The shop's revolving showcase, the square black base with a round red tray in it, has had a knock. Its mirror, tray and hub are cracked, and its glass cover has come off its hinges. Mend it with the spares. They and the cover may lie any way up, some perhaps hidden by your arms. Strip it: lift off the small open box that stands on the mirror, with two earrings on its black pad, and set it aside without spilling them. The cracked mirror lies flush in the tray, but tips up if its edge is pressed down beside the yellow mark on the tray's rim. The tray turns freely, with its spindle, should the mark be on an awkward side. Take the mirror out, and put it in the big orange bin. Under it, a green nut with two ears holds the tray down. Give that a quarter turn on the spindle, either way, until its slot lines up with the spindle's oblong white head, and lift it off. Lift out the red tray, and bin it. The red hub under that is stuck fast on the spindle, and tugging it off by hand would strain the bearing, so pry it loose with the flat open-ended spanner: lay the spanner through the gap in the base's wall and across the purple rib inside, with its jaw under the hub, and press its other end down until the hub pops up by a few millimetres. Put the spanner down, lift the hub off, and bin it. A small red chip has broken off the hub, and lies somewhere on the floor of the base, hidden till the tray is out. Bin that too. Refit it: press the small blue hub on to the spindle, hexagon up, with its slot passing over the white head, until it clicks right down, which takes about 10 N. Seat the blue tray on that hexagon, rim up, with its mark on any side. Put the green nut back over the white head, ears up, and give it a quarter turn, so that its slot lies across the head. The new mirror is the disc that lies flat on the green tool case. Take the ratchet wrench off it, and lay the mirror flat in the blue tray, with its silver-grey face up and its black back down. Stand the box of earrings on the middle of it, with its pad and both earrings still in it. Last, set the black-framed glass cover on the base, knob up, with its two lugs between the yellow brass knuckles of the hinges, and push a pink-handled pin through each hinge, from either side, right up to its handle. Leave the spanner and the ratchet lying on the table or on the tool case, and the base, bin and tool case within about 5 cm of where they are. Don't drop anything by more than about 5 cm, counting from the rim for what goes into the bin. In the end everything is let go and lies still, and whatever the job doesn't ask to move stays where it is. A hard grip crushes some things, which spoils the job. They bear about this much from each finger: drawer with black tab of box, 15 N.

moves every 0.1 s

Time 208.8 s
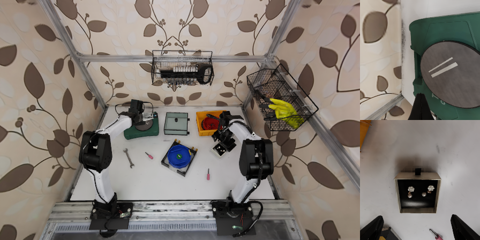C550 R561700370500600501566501424092 L434687421493575566509566426000

L495517529490497501500
L496517516490498500500
L497517511491498500500
L498516509491498500500
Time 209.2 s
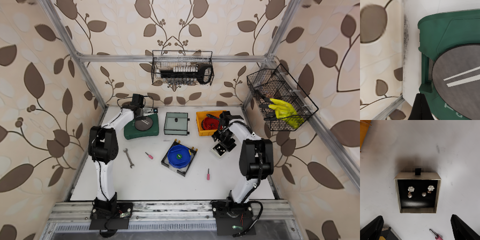C550 R561700370500600501566501424092 L432689430490578562510563423000

L500515512493498500500
L499516509493498500500
L498516505493498500500
L498515504493498500500
